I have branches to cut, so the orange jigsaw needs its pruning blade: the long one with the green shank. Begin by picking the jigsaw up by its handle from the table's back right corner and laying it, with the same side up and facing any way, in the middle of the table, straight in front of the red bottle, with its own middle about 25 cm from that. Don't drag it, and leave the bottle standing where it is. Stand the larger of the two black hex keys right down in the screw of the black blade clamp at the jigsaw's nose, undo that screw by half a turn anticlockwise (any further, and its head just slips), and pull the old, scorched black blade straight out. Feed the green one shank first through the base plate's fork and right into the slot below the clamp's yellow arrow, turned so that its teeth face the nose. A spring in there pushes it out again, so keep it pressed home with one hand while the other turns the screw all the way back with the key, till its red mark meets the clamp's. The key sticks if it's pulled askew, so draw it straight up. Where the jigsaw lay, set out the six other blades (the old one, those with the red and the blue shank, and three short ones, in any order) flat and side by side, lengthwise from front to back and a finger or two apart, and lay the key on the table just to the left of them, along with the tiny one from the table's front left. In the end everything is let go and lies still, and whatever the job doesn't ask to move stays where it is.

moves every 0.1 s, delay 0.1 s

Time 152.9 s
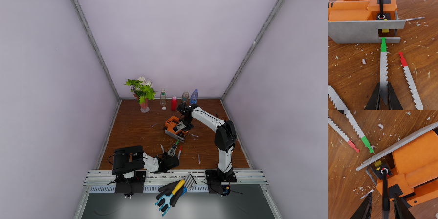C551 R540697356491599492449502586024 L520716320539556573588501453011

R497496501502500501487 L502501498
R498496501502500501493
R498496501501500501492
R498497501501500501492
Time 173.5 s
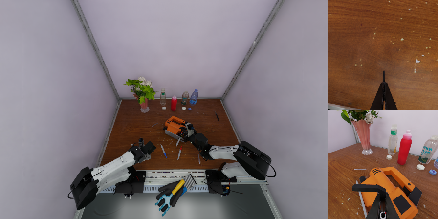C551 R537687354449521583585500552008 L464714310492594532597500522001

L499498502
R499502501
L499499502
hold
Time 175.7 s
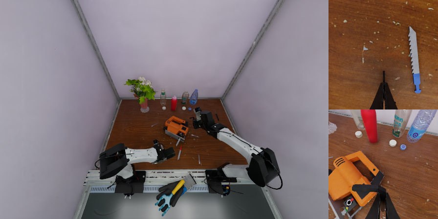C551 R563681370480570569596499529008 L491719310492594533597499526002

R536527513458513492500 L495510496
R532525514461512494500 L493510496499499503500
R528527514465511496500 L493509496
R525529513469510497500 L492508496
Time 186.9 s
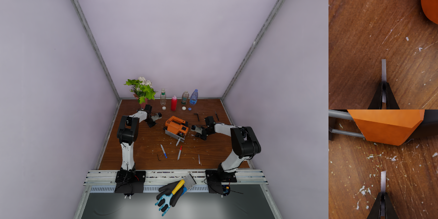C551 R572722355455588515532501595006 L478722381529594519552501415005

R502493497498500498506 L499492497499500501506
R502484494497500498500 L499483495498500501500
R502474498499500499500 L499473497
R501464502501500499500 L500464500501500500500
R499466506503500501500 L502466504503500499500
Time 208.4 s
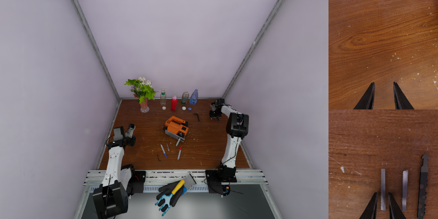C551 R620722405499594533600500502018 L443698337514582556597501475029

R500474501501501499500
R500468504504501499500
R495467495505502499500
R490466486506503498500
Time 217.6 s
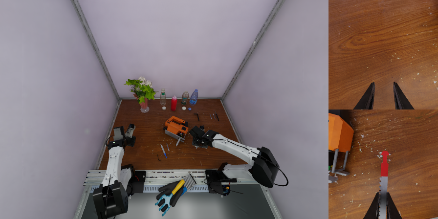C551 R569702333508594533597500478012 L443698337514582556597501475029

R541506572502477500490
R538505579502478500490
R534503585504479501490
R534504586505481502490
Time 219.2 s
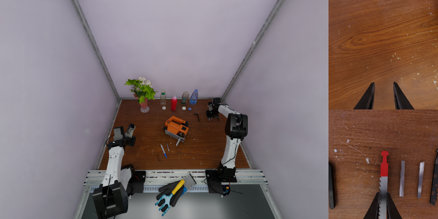C551 R611718403500595532600499504012 L443698337514582556597501475029

R502514508
R502513507
R502512507
R502512507
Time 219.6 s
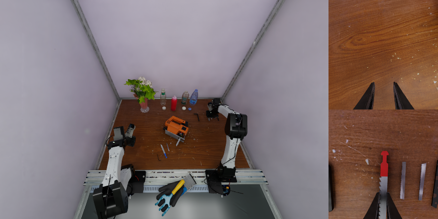C551 R611719403500595532600499504012 L443698337514582556597501475029

R502510506
R502505504
R501501503
hold
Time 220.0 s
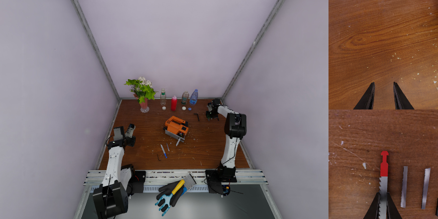C551 R611721404499594534600499505012 L443698337514582556597501475029

hold
hold
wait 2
R500501499500500500514
R500501499500500500514
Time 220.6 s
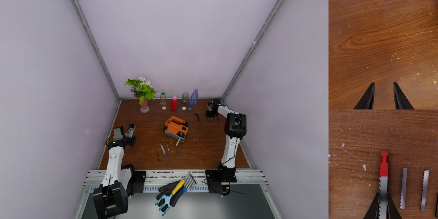C551 R611721405499594534600499505012 L443698337514582556597501475029

R500500499500500500512
hold
hold
R500501498
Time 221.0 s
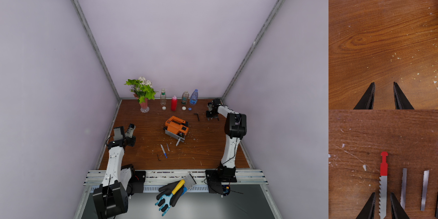C551 R611721405499594535600499505024 L443698337514582556597501475029

R500497497499500500500
R500493496
R499488496498500500500
R499482496
R499476497
R498470499
R490462496501500500500
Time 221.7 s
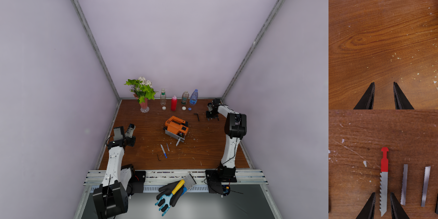C551 R611721403498595531600500505024 L443698337514582556597501475029

R482454493501500500500
R468438490
R456428488502499500500
R444425483
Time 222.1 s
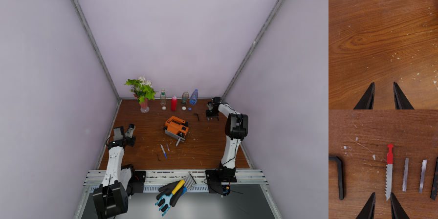C551 R606712401498595530600501506024 L443698337514582556597501475029

R440429477502499499500
R437442468
R436453463501501499500
R435463458501501499500
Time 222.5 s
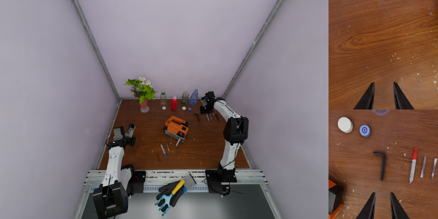C551 R585694396495594533599501513024 L443698337514582556597501475029

R434472454501502499500
R436482449500502498500
R437486448500502498500
R441492446501503499500
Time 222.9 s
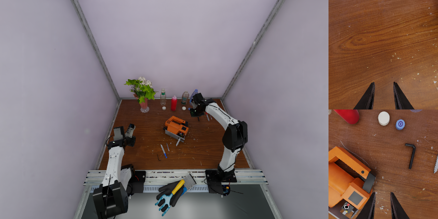C551 R561687382492594533598502519024 L443698337514582556597501475029

R443494445502504499500
R445498444503504499500
R445499446504503500500
R450505449505503501500
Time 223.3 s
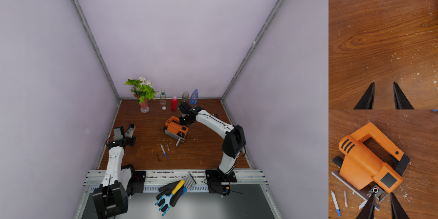C551 R539689363492595530597501524024 L443698337514582556597501475029

R453508454505504502500
R460515460506505503500
R464520464506505504500
R471530466505505502500
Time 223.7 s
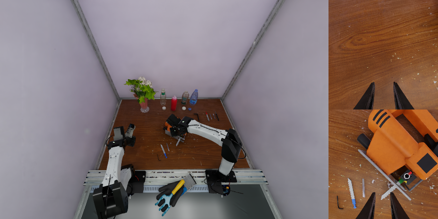C551 R523696345490595530596501528024 L443698337514582556597501475029

R473534468505505502500
R476534472504504501500
R480534475504503500500
R486524483504503499500
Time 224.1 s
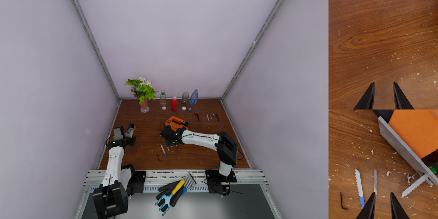C551 R514707332490595530596501529024 L443698337514582556597501475029

R491516488504503499500
R496507496504503499500
R500503500504503499500
R502502502503503498500
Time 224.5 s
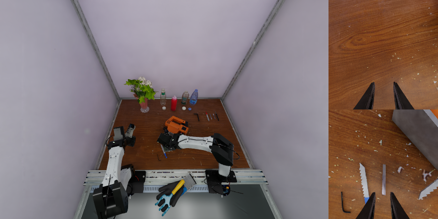C551 R511712328489595530596502529024 L443698337514582556597501475029

R503502501503503498500
R504502501503502498500
R504501501503502498500
R503501501503501498500
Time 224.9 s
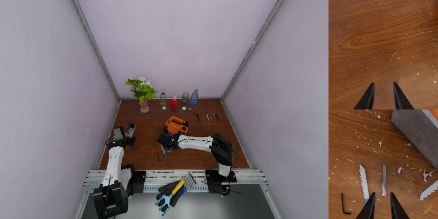C551 R511713328489595531596502528024 L443698337514582556597501475029

hold
hold
hold
hold
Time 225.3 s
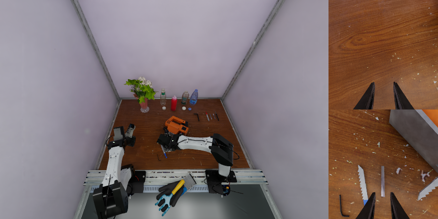C551 R511713328491594533596500527024 L443698337514582556597501475029

hold
hold
R499505500
R498509501500500501500
R497516501
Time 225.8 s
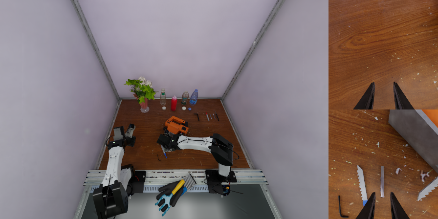C551 R511713328491594533596499527024 L443698337514582556597501475029

R496521501
R496520501501499502500
R496517501501499502500
R496510501
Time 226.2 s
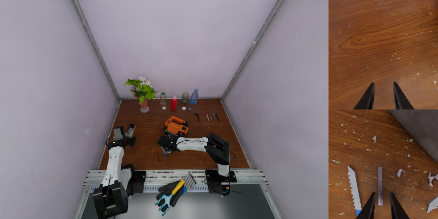C551 R512721328493594533596498527024 L443698337514582556597501475029

R495506501501499502500
R495502501
R497502501
R498502500
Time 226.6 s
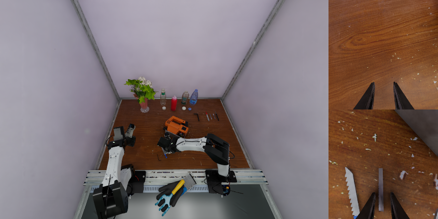C551 R512722328491594534596499527024 L443698337514582556597501475029

R499502500
R499502500499499500495
R499502500499499500495
R499502500499500500492
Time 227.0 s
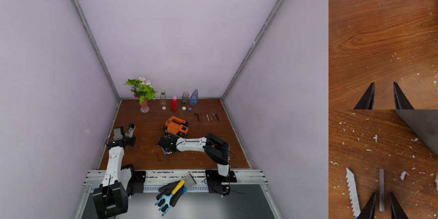C551 R511722328491594534596500527021 L443698337514582556597501475029

R500502499499500499492
R501502499499500499493
R502502499499500499494
R502502499499500499495
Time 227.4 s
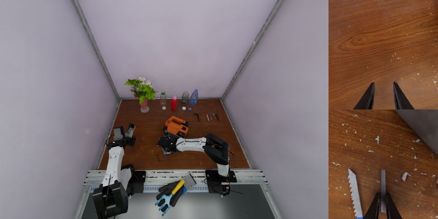C551 R511722328490593534596500527010 L443698337514582556597501475029

R502502499499500499495
R502501499499500499495
R502501499
R501501499
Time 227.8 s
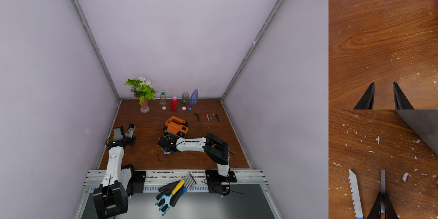C551 R511722328490593534596500527006 L443698337514582556597501475029

R501501499499500499506
R503492498499500498500
R506484497498500497500
R503474498499500499500
R498465501
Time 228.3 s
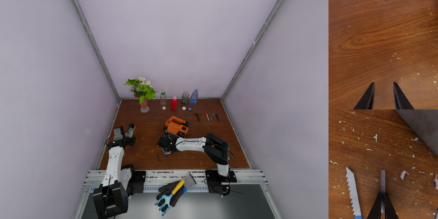C551 R512722328493594532596497527006 L443698337514582556597501475029

R493466503502500505500
R490469505503500507500
R490473504504500507500
R490475505504500507500
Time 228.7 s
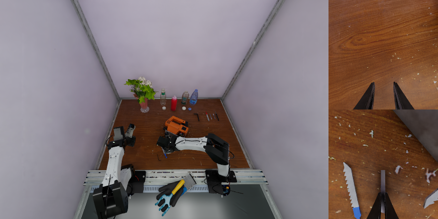C551 R514720327497595530596494527006 L443698337514582556597501475029

R489475505504500508500
R488474507504500508500
R488477506504500508500
R490484504503500506500
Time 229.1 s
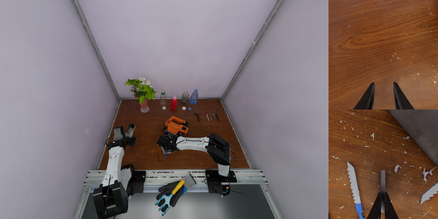C551 R513716327494595531596497527006 L443698337514582556597501475029

R496494502
hold
hold
hold
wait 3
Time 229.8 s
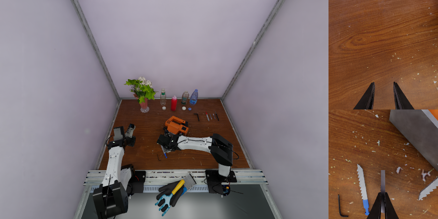C551 R511713328491594533596500527006 L443698337514582556597501475029

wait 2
R501502500
R502502500
R508497501500500498490
R515492502499499497495
R529480506499500497496
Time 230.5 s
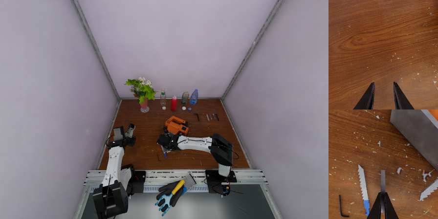C551 R511713328491594533596500527006 L443698337514582556597501475029

R543468509498500496496
R557455514498501496496
R564450515497501496496
R568456518496500496496
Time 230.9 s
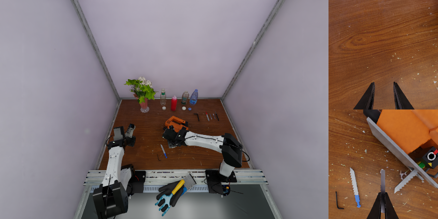C551 R522701334491593535597500524006 L443698337514582556597501475029

R570463519495500496496
R571475524495500496496
R570481528495499496496
R567489534496499497496
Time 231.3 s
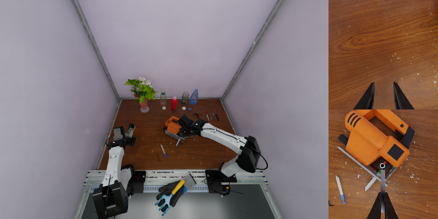C551 R543687346494593537599500517006 L443698337514582556597501475029

R563493538496499499496
R557497545498499500496
R553499551499499502496
R548509557499499502496
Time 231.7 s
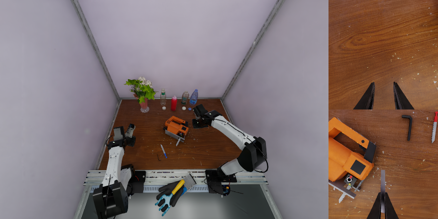C551 R567684360499593536600498508006 L443698337514582556597501475029

R545516560499499502496
R539522559500498502496
R534524558502498503496
R529529553503497503496
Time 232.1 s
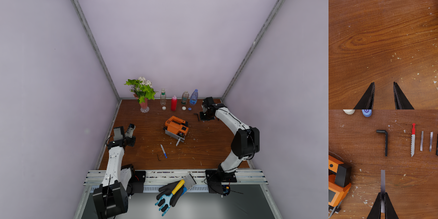C551 R585690379503594534600496502006 L443698337514582556597501475029

R526534550503497503496
R523537547503497503496
R522539547503498503496
R521538544503498503496
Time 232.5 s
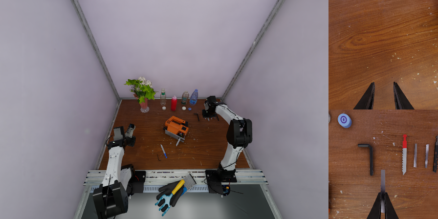C551 R596702392503594534600496501006 L443698337514582556597501475029

R519537541503498503496
R514533532503498503496
R510530525502498503496
R504524516502498503496
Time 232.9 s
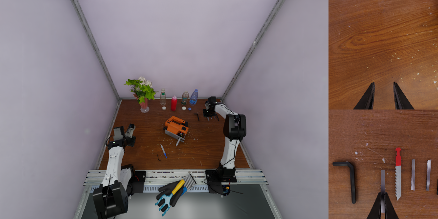C551 R603714403504594534600496500006 L443698337514582556597501475029

R500519512502498503496
R498514507501498503496
R497512504500498504496
R497512501499499504496
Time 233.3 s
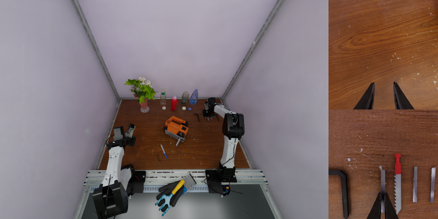C551 R604718406504593535600496500006 L443698337514582556597501475029

R497511501499499504496
R498510501499499503496
R498510500499499503496
R498510500499499503496
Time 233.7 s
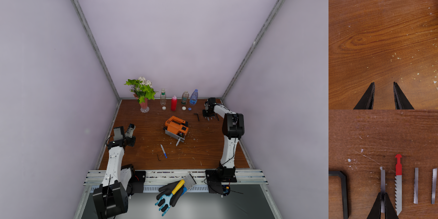C551 R604718406503593535600496500006 L443698337514582556597501475029

R498509500499499503496
R499506499
R499503499
hold
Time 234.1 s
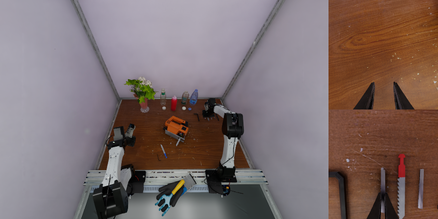C551 R603721406501594535600499501006 L443698337514582556597501475029

hold
hold
R500501498
R500501498
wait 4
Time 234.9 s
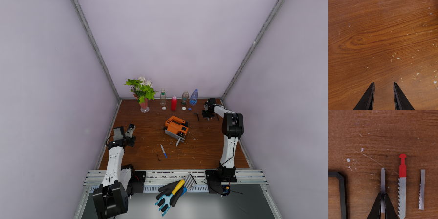C551 R603721406500594535600499501006 L443698337514582556597501475029

hold
R501500500500500500514
R500500500500500500514
R500500500500500500511
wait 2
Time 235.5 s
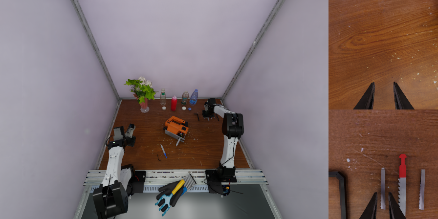C551 R603721406500594535600499501018 L443698337514582556597501475029

hold
R500496498499500500500
R500492497
R500486497
R500480498
R499474499
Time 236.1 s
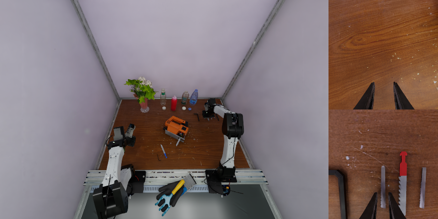C551 R603721405500595533600500501018 L443698337514582556597501475029

R497467501
R489458496503499499505
R480451489504498499505
R466442476504497499506
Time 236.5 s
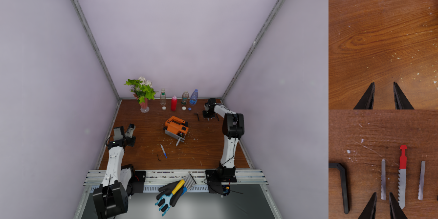C551 R603718402500595530600500501022 L443698337514582556597501475029

R452440464503496500500
R442446453501495500500
R441452448500496500500
R440463444500496499500
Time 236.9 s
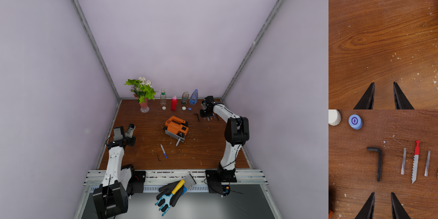C551 R587702392497594534600500509026 L443698337514582556597501475029

R440471442500497499500
R439479441500497499500
R439483441501498500500
R439487442501498500500
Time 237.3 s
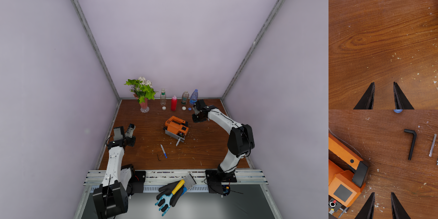C551 R566695374494594533598500520026 L443698337514582556597501475029

R440490443502499500500
R440494444502499500500
R441498444503499500500
R443502446503499501500
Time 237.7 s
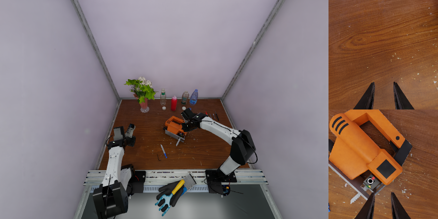C551 R543694354490595531595500530026 L443698337514582556597501475029

R444505449503500502500
R448511456503501502500
R449519461503502502500
R453528466503503501500
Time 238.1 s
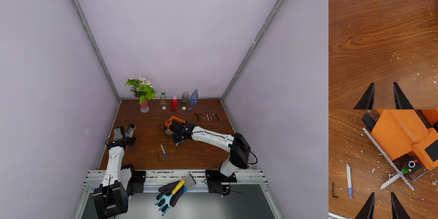C551 R524698335487595530592500538026 L443698337514582556597501475029

R454529469504503502500
R459526474504503503500
R463522478504503503500
R471513486504502503500
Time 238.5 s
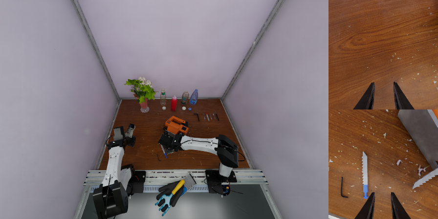C551 R512710322489595528591499541026 L443698337514582556597501475029

R476506492504502503500
R483497499504502503500
R487493502504503503500
R491493503504502502500
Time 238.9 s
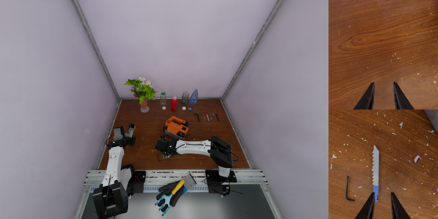C551 R507715318489595528591499541026 L443698337514582556597501475029

R492493503504502502500
R492494503504502502500
R492494502504502502500
R494495502503501501500
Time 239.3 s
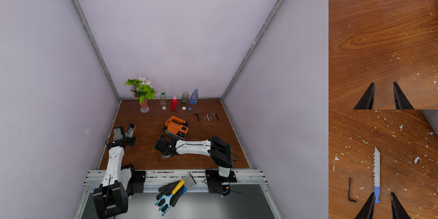C551 R506714319488595529592499540026 L443698337514582556597501475029

R496497501
R499499501
hold
hold
